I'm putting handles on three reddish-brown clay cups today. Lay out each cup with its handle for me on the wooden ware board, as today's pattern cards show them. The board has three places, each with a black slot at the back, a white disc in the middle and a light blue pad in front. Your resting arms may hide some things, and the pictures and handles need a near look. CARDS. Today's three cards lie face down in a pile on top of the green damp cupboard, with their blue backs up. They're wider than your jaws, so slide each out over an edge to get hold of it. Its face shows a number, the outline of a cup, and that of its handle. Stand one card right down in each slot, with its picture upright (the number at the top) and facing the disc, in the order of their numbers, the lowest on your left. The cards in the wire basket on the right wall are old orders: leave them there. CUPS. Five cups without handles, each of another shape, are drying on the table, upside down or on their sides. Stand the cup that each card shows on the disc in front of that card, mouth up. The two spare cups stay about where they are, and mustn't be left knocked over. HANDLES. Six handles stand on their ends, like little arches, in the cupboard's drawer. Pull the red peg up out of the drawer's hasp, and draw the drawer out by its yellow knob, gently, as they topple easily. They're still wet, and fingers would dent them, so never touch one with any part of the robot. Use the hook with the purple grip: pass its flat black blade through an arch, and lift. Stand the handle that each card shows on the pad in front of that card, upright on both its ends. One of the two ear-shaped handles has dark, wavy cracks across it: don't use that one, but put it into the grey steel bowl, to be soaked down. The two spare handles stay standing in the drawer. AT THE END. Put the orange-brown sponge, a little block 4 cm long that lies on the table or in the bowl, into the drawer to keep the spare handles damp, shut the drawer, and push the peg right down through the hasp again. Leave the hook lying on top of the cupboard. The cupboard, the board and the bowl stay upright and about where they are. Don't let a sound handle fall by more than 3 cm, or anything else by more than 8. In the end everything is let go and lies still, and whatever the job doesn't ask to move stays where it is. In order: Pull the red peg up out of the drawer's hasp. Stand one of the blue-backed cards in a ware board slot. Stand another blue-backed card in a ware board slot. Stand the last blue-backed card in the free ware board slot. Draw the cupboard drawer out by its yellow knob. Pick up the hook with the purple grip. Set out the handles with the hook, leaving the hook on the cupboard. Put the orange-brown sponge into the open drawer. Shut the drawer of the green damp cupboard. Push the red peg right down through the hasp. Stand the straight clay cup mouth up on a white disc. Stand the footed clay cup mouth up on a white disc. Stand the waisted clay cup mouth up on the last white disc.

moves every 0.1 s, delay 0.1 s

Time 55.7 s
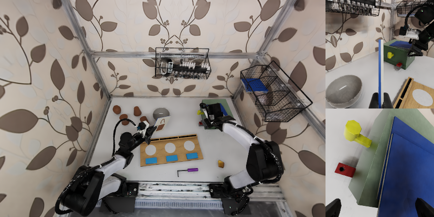C551 R586695379521575562582452531094 L492674353575499566566500425005

R499482486505501502500
R499483488505501502500
R499483488505501502500
R499482488505501502500
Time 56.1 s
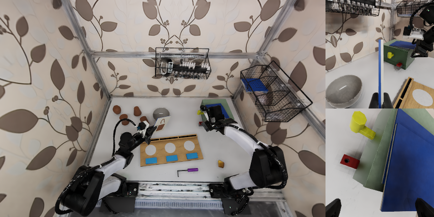C551 R586695375520576562582452532094 L492674353575499566566500425005

R499481489506501502500
R500482489506501502500
R500483490506502501500
R499483494505502501500
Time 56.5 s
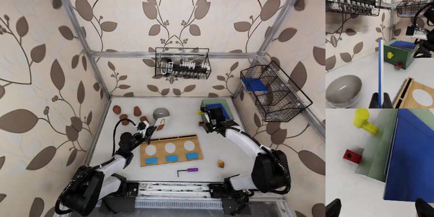C551 R586694372520576562582453532094 L492674353575499566566500425005

R499483497505501501500
R500483498505501502500
R500483499506501502500
R500482499506501502500
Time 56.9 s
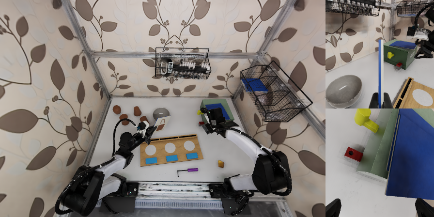C551 R586694370520576562582452532094 L492674353575499566566500425005

R500484500505501501500
R500491500503501501500
R499497501
hold
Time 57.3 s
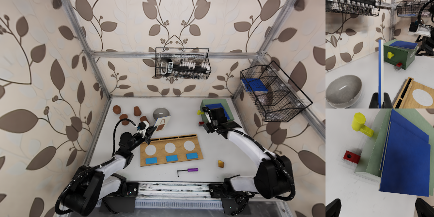C551 R586690370520573565583452529094 L492674353575499566566500425005

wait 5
R500498501
hold
hold
hold
hold
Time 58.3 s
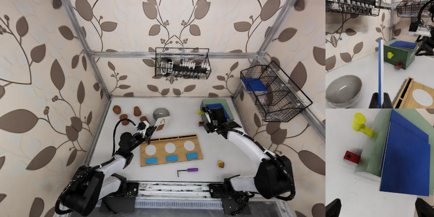C551 R586690370520573565583452529094 L492674353575499566566500425005

hold
hold
R500502513498499500500
R500503527496497499500
R501503540495498499500
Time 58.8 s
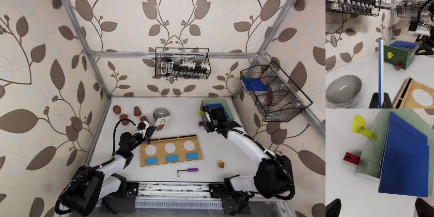C551 R585689372519573565583452529094 L492674353575499566566500425005

R502506543494499498500
R503506538494499498500
R501505537495499499500
R500505536496499499500
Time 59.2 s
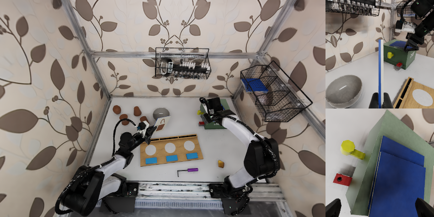C551 R585688387521575563582452530094 L492674353575499566566500425005

R499506534496499500500
R499515523498499500500
R501524512500499501500
R502522504
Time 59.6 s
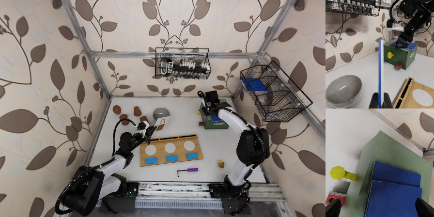C551 R584688398521575563583452530094 L492674353575499566566500425005

R502524503
R502523503501498501500
R501522502
R502522499499498500500
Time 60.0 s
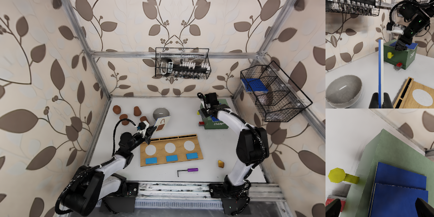C551 R584692398521574564583452529094 L492674353575499566566500425005

R502518499498499500500
R503519497
R503521495496499500500
R503523494496499499500
